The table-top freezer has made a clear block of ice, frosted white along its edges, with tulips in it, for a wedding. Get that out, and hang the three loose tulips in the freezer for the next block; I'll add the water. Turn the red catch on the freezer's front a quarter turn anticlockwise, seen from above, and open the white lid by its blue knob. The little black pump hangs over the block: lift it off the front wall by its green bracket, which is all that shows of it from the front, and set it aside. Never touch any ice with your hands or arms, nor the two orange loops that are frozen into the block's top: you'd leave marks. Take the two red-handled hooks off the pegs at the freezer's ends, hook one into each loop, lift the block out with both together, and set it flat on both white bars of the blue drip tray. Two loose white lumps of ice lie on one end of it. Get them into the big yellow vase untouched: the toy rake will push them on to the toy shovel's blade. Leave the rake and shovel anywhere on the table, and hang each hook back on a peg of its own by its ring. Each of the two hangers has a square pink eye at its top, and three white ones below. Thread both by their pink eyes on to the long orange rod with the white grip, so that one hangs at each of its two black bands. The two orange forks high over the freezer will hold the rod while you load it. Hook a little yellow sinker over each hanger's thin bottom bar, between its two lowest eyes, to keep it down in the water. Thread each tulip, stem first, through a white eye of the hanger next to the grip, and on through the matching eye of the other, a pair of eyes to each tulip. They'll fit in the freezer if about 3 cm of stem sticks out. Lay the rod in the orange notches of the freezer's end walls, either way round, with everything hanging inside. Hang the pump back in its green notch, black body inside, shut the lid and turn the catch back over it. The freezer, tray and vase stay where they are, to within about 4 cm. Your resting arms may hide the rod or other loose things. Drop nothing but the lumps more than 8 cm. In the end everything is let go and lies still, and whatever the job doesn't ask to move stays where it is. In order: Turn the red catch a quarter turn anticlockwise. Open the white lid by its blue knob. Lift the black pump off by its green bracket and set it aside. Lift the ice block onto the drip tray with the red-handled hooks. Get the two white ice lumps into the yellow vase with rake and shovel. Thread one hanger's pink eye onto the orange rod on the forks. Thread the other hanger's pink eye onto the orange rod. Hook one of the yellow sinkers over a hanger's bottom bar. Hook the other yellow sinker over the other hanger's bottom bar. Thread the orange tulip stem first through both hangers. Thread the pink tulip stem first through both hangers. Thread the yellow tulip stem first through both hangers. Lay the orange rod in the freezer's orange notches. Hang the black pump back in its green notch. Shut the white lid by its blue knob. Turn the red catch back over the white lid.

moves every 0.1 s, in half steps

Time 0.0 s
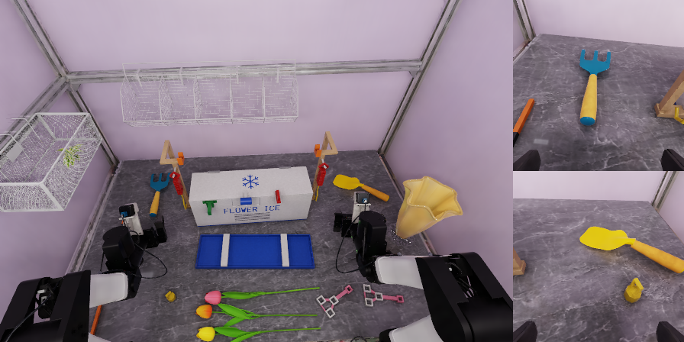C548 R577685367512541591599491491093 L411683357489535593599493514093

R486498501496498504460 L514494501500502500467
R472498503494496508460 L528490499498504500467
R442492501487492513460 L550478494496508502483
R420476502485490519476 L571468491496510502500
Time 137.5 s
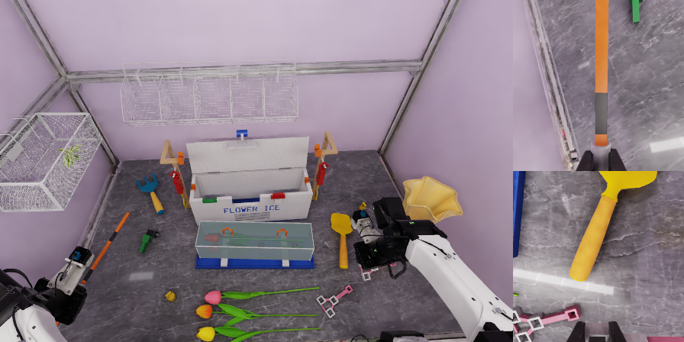C548 R572684326489597523596505526020 L390671301487583554591532474014

R466450542552460501490 L562476535525552515490
R466444540552460501490 L568478549527554513490
R466442540552460499490 L569478558529554513490
R464438540554460499490 L565474561531552514490
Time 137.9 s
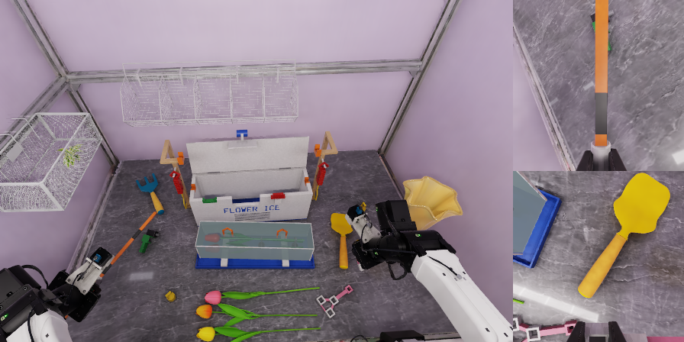C548 R568678330484590540591498542020 L400670306497578563580540455014

R462436538554460497490 L557472561531550516490
R460432538554460499490 L549468563533546520490
R460428542556462499490 L545466562533544524490
R460424544556462501490 L539462564533540528490
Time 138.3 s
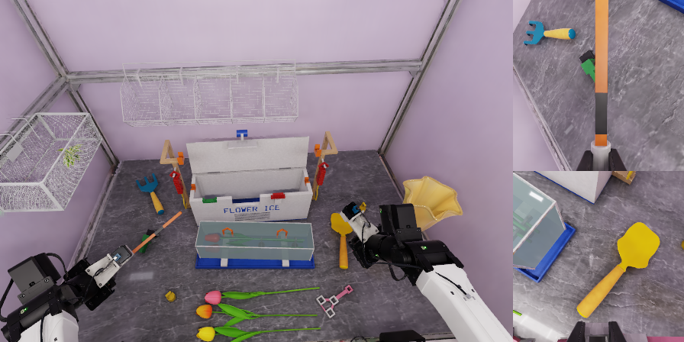C548 R565672333477582553584489553020 L407670313506572569566549443014

R458422544558460501490 L535456566532538532490
R456416546558460503490 L527452569534534536490
R454414546560460503490 L518450571534530540490
R454410546560460503490 L518446573536524542490
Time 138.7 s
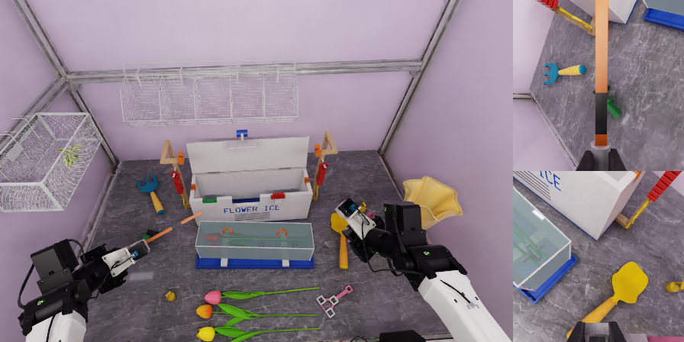C548 R559664338466569564573477564020 L415665323511564576543566438014

R456406546560460503490 L520438575540522542490
R458402542562460503490 L526432575542520540490
R460400540564460501490 L530426576546518538490
R462400536564460499490 L540416574550518537490
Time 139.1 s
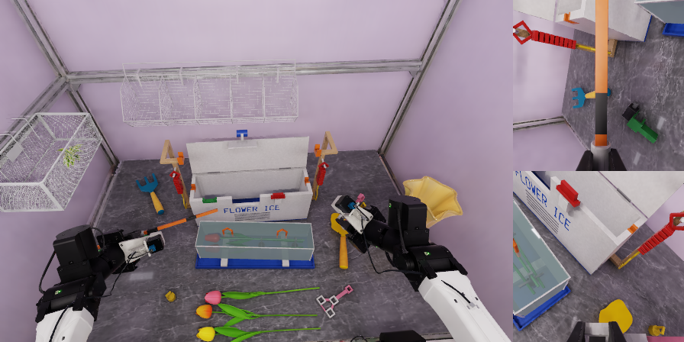C548 R554655343453553570562464570020 L422660333513554583523580444014

R464400532564460497490 L547408570554516533490
R467404526560464497490 L549402561555514527490
R471404521560466497490 L549398553557512523490
R475412515554472497490 L540406542549508516490
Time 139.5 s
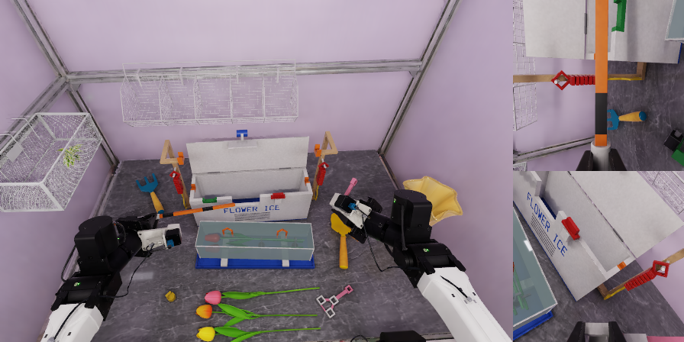C548 R550647346442540571550450570020 L432651341518540590507591458014

R477412511554474497490 L544408532549506512490
R478414509554474497490 L549404526550506510490
R482418507552476497490 L549406522548506508490
R482424507550476494490 L549402516548506504490
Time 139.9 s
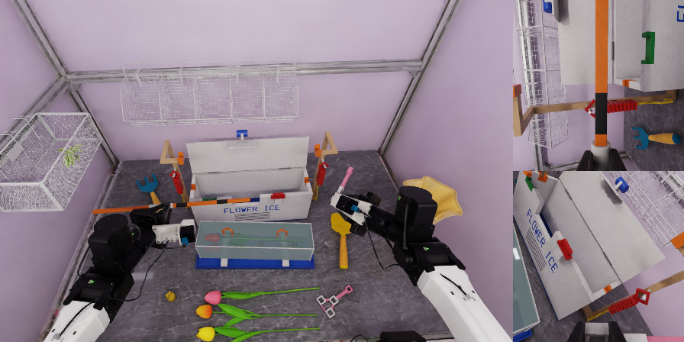C548 R547641348434529570543438566020 L442644345523527594500596473014

R478428505552476493490 L550400510550504500490
R478434503548476492490 L548402506548504498490
R474438503553474491490 L542406500544504496490
R470444503557470491490 L534410498542502494490
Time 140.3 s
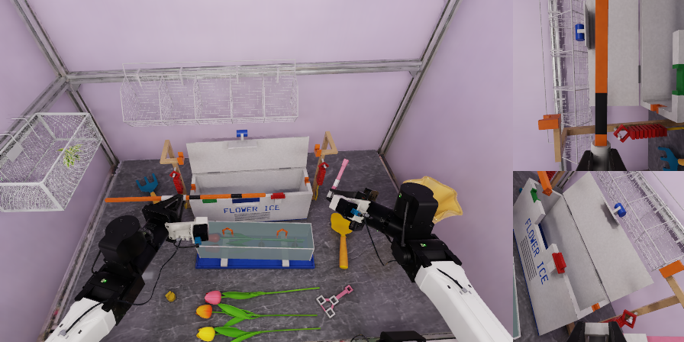C548 R545638348429522567535429561020 L451637345528514595498599486014

R464454504559466489490 L516424497534500494490
R458466502561464487490 L504438498526498495490
R452482498561462487490 L494450500520496497490
R446492493561460487490 L492458500518496497490
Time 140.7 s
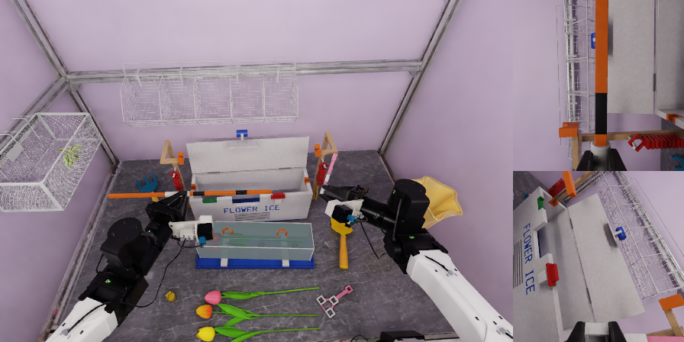C548 R539638351419513557521416550020 L454633345530507595499600493014

R443498487561458487490 L492458500516496497490
R443500485563458489490 L492458498516496497490
R445504477565458491490 L496464498514498497490
R445508473565460491490 L496470498512498497490
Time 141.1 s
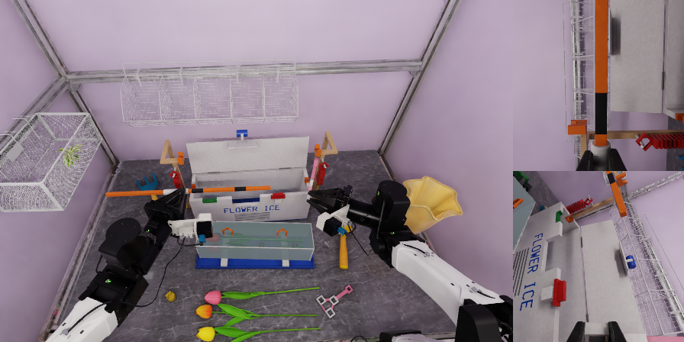C548 R532644350410508542508407537020 L454630345529502596500600498014

R448510465564460493490 L498478496508500498490
R450510461566460495490 L498486496
R452508462562464497490 L500494498
R454504464556470499490
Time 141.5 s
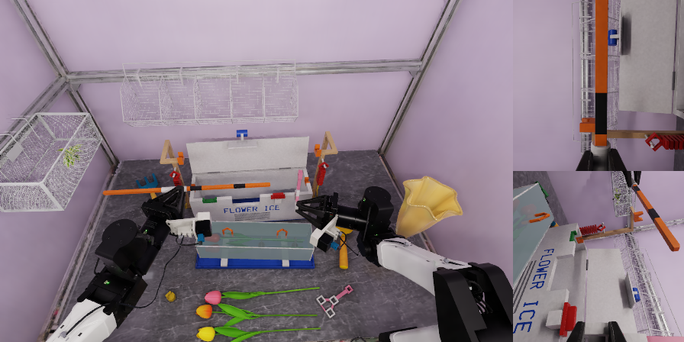C548 R524651347404504526501402518020 L454627345529499596500600501014

R464492468546478500490
R467484476536486502490
R469482482528492501490
R469486486522494501490
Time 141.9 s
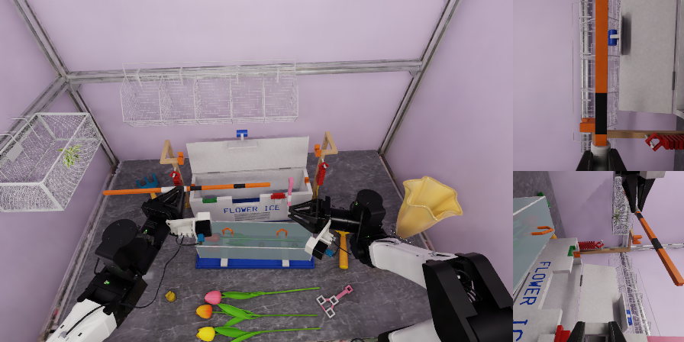C548 R520651344402502519500400507020 L454627345529499596500600501014

R472488493518498501490
R478488499516500501490
R480486503514502503490
R480484503514502503490
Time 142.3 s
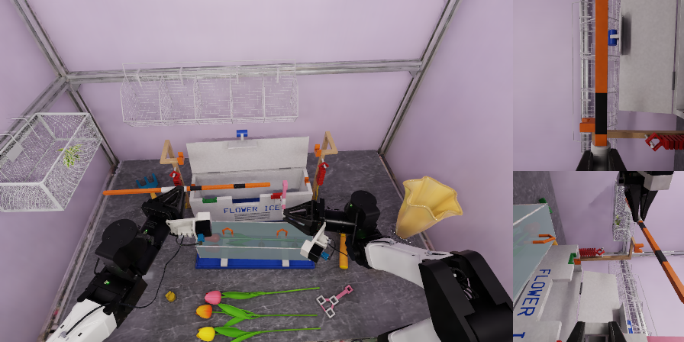C548 R516652342401502516499400505020 L454627345529499596500600501014

R478482503512504503490
R482480505514504503490
R488478505514504503490
R494478508514504503490
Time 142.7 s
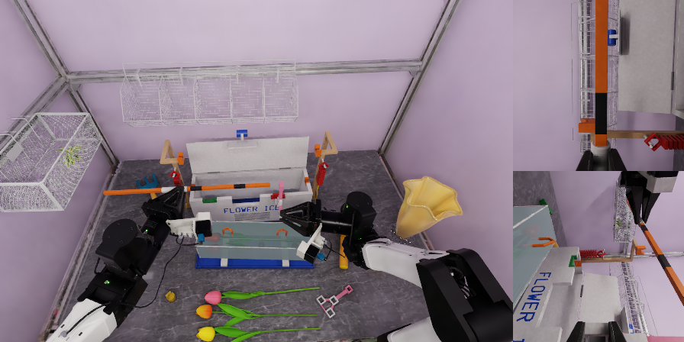C548 R514653342401502516498400505020 L454628345529499596500600501014

R494478508514504503490
R494478506514502503490
R494478506512502503490
R496478504512502505490
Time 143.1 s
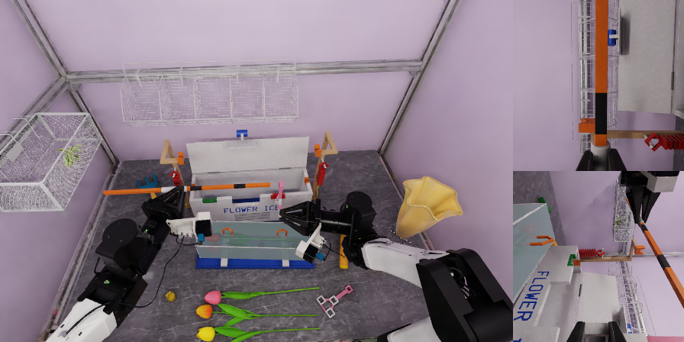C548 R514652342401502517499400503020 L454628345529499596500600501014

R498482504510502502490
R498488502506502502490
R500494502
R500496500
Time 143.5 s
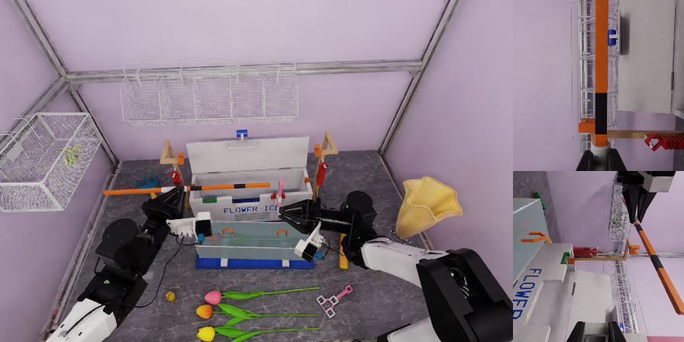C548 R513650342402500517500400499020 L454628345529500596500600500014

hold
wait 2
R496500498
R490500498
R486502497
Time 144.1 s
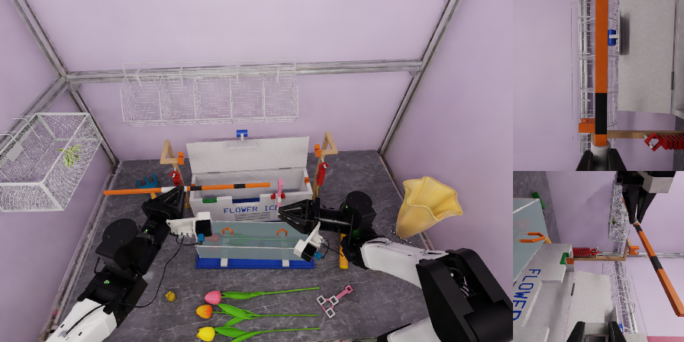C548 R513650342402500517500400499020 L454628345529500596500600500014

R482502497
R486502499
R488502501
R490504503
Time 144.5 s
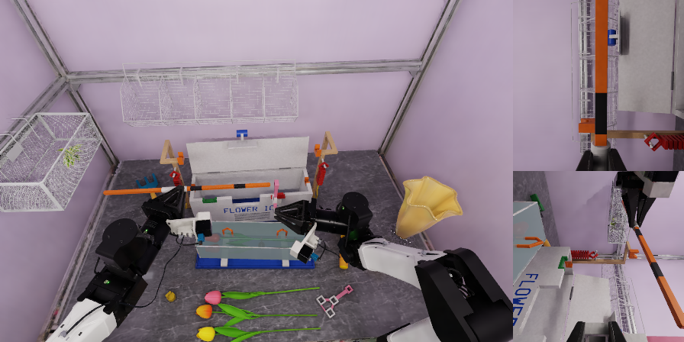C548 R510650341401500517500400498020 L454628345529500596500600500014

R494504504
R496506504
R498508504
R498508502
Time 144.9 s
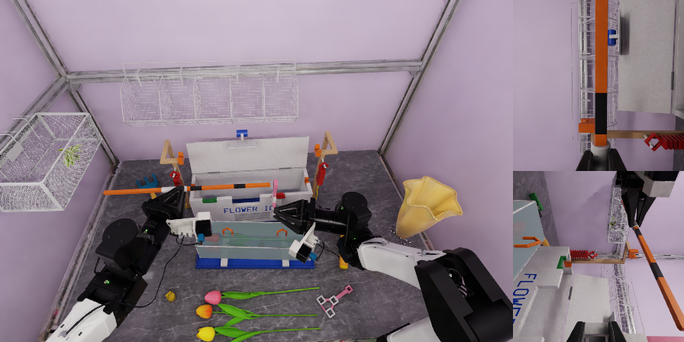C548 R510649342402500518500400498020 L454628345529500596500600500014

R498508502
R498506502
R498506502
hold
hold
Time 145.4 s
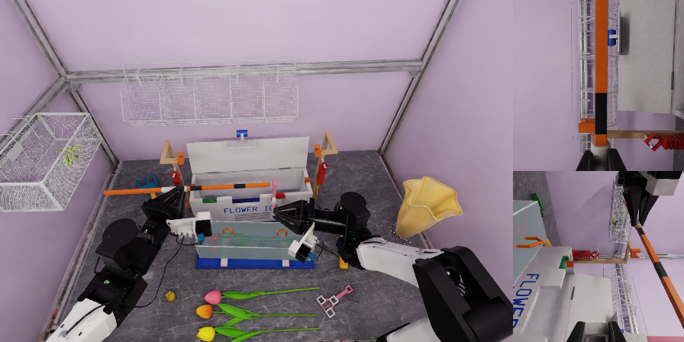C548 R510650342402500518500400499020 L454628345529500596500600500014

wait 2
R498500500
R496500498
R490500498
R486500499
R488500501
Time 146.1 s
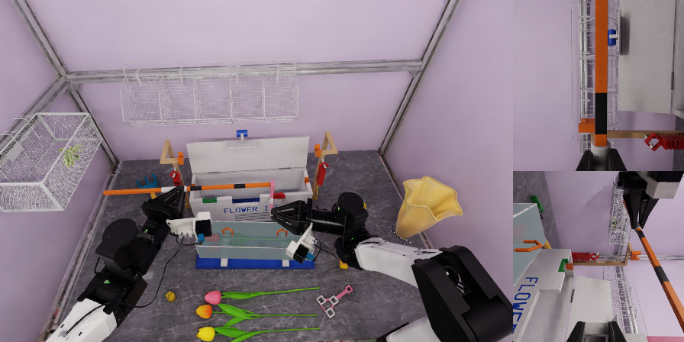C548 R508650342402500517500400499020 L454628345528500596500600500014

R488500501
R484500497
R482500497
R482500495 L504500498
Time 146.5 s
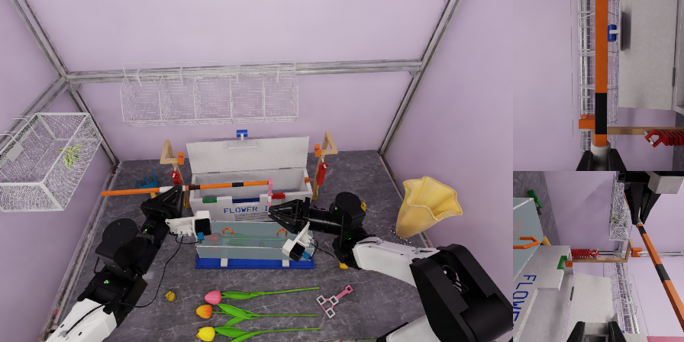C548 R507650343402500520500400500020 L452628345526499596500600501014

R482500491 L506500498
R485502489 L506500496
R489502487502494500490 L508500496
R489502487502492500490 L508500496
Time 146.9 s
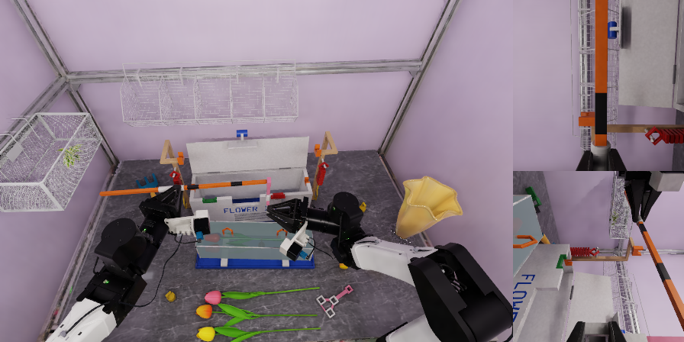C548 R506650344402500522500400500020 L452627346526499597500600501014

R500500500500500500490 L508500496
L508500496
L508500496
L508500496
R494500498 L508500496
R492500498 L508500496
R486500497 L508500496
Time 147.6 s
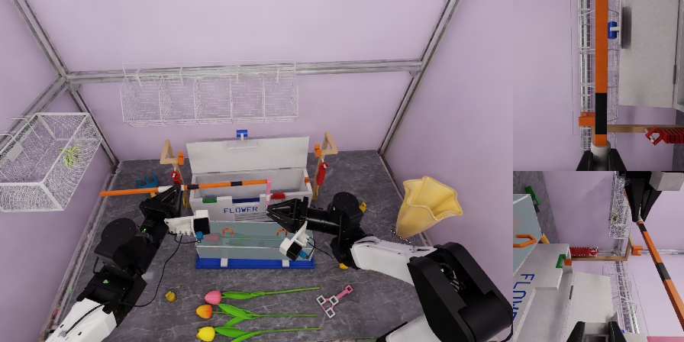C548 R505650344402500521500400499020 L452627346527499596500600501014

R480500497 L508500496
R482500499
R490502507 L492502502
R494504510 L490502503500494500490
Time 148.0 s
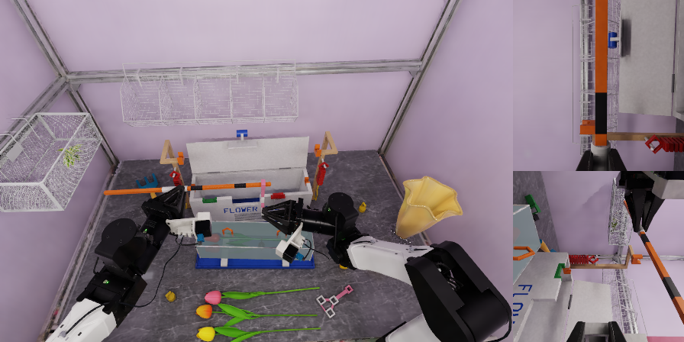C548 R502650342402500518500400499020 L454627345530499595501600501014

R498504510 L490502503500494500490
R501502512500506500490 L490502503500494500490
R503502512500506500490 L490502503500494500490
R503502512 L490502503500494500490
R503502512 L490502503500494500490
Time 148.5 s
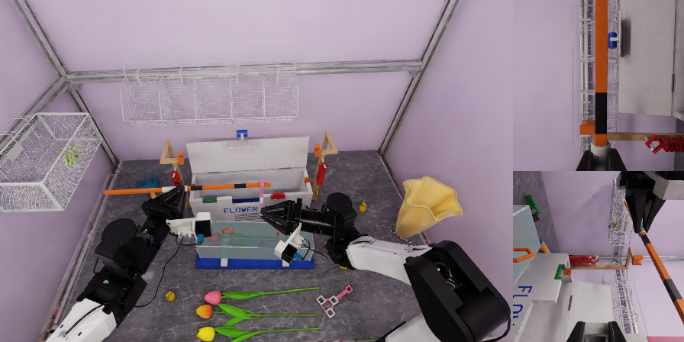C548 R502650342402500518500400499020 L454627345530499595500600501014

R503502512 L490502503500494500490
R503502510 L492502502
R504500506 L494502502
R502500504 L496502502
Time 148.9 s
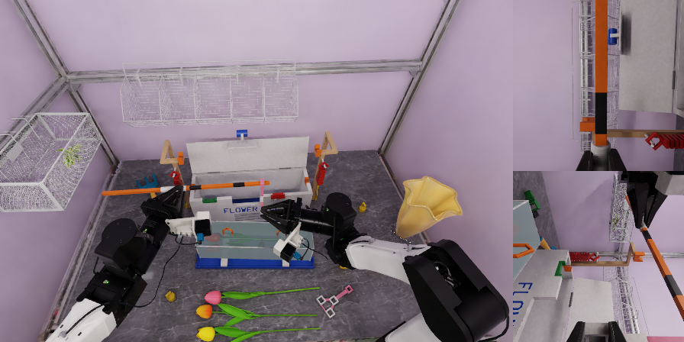C548 R502650343402500521500400500020 L453627345528499596500600501014

hold
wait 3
R490498498
R482498495
R458498494
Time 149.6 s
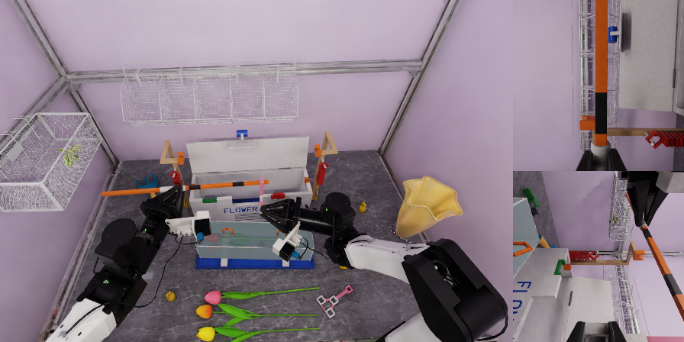C548 R501650344402500521500400499020 L453627345527499596500600501014

R434500491
R417500488
R414500490
R414500492
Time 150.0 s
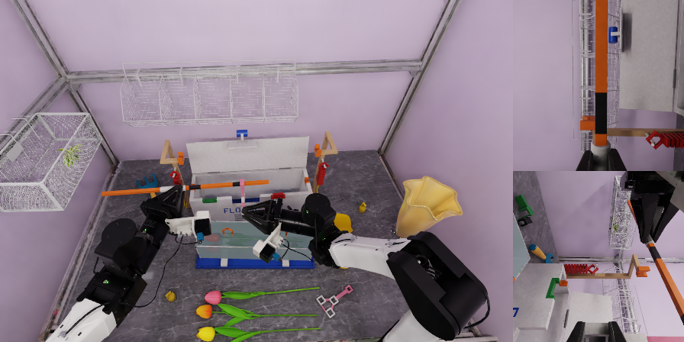C548 R488650342402499520500400499020 L453627345528499596500600501014

R416502492
R414504492498502500490
R420504490 L500504500
R444504493
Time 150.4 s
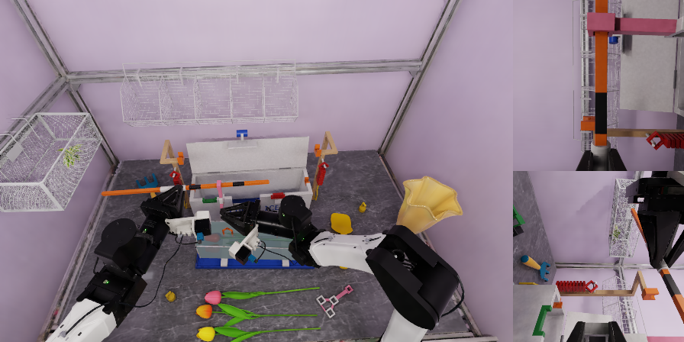C548 R474650341402499520501400499020 L453627345528499596501600501014

R454504494 L500504500
R460504494
R458504494
R462504494
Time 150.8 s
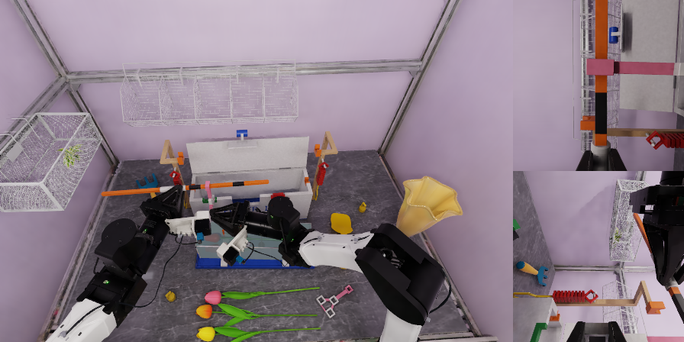C548 R468650340402499521501400499020 L453627345528499596501600501014

R470504495
R474504495
R476504495
R478504495
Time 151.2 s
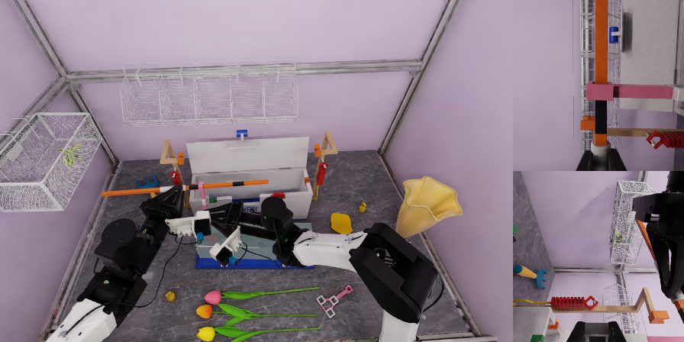C548 R464650340402499521501400499020 L453627345528499596501600501014

R478506495
R478506495
R484504495
R490504498
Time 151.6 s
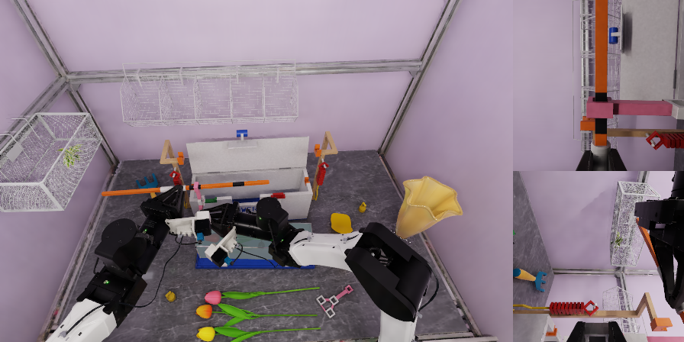C548 R462650340402499521501400499020 L453627345528499596501600501014

R494504498
R494504498
R494504498
R494504498
R496504498
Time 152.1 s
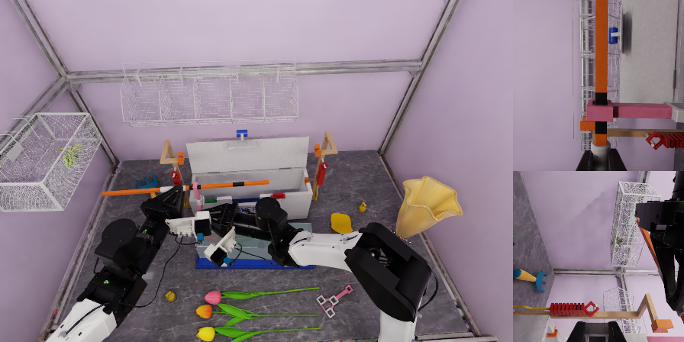C548 R461650340402500521500400499020 L453627345528499596500600501014

R498504498
hold
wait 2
R500502498498498500514
R500502498498498500513
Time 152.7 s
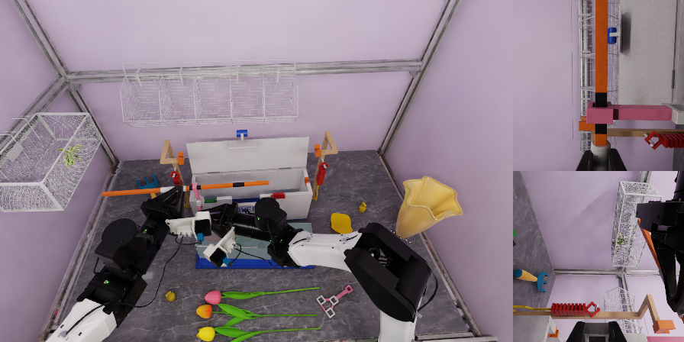C548 R461650340402500521500400499026 L453628345528500596500600500014

R500502500498498500511
L498496500
L498492500
L498492500
L498492500
L498492500
R504500496 L498494502
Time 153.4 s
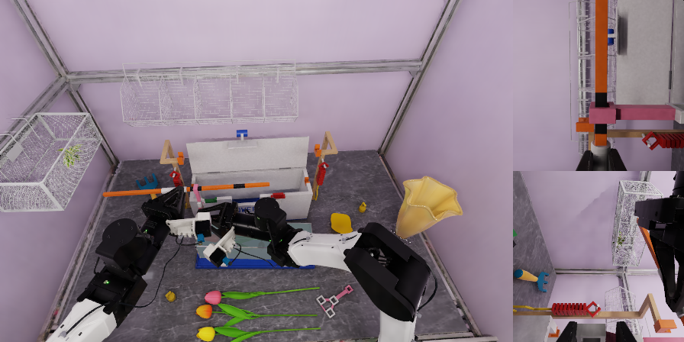C548 R461651340402500521500400500031 L453628345529500596500600500014

R506500496 L498492500
R528502491 L498494500
R549502486 L498494500
R571514476 L498494500
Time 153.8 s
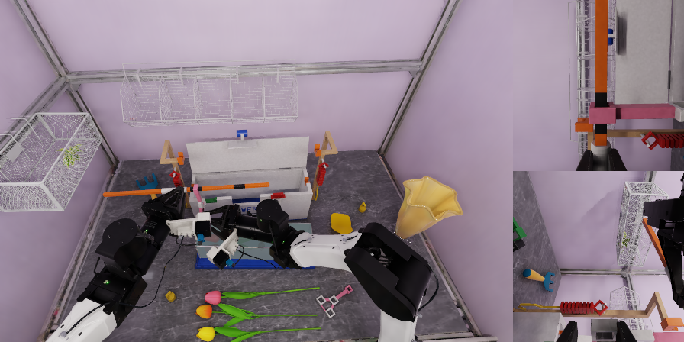C548 R464653339402502521498400501032 L453629345529501596500600499014

R584508468 L500492500
R576514464 L498486500
R562518469492502500500 L498486500
R553500483486508503500 L498492500
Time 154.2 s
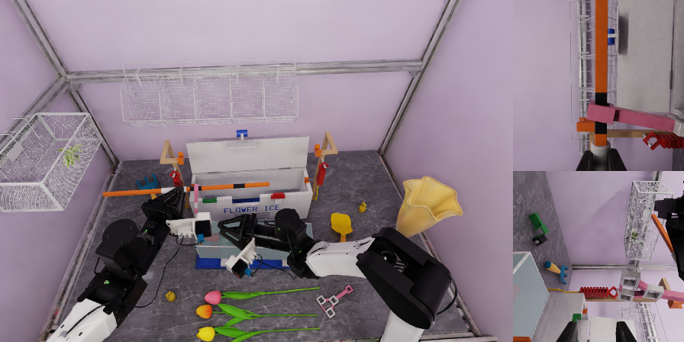C548 R474660335403505522496400506032 L453628345529500596500600500014

R544474498478516507500 L500496500
R537466514470524506500
R535472524462530504500
R535486528454532500500
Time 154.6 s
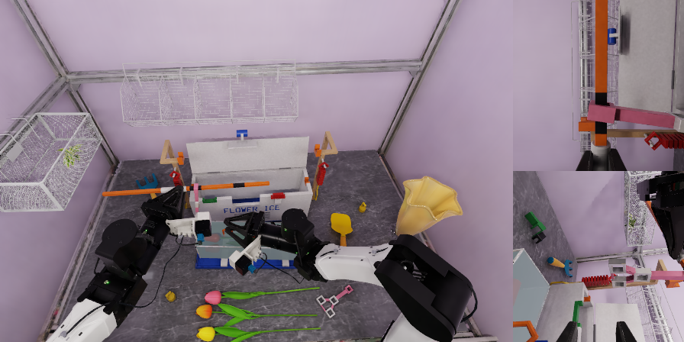C548 R478656337405507529499402520032 L453628345528499596500600501014

R537490528452534500500
R539490528452536500500
R541486526454538502500
R543482524456538502500
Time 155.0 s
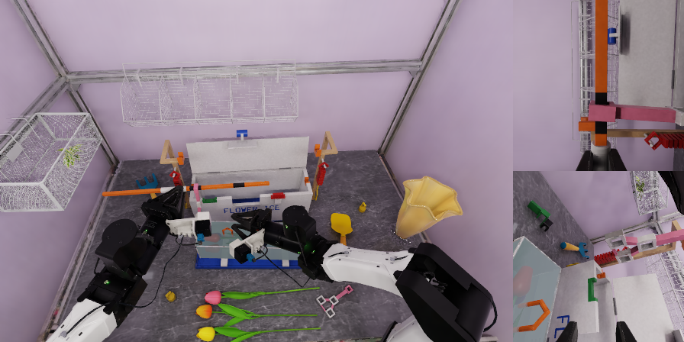C548 R483657340411517541503410543032 L453628345528499596500600501014

R547484518456538502500
R549490512456538502500
R550496504456536502500
R550502496454536502500
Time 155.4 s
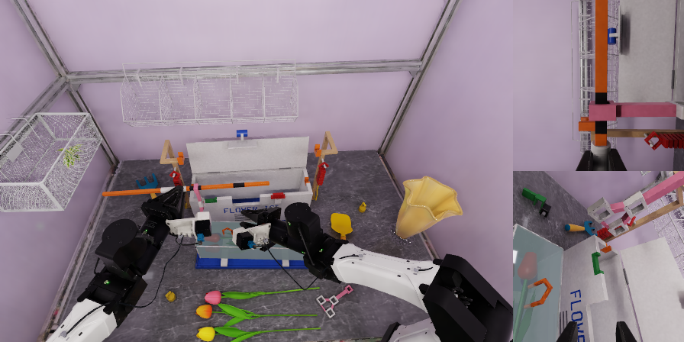C548 R489657342419528552511421560032 L453628345528499596500600501014

R551508487454534502500
R551510477454534502500
R554514467456532502500
R556520461454532500500
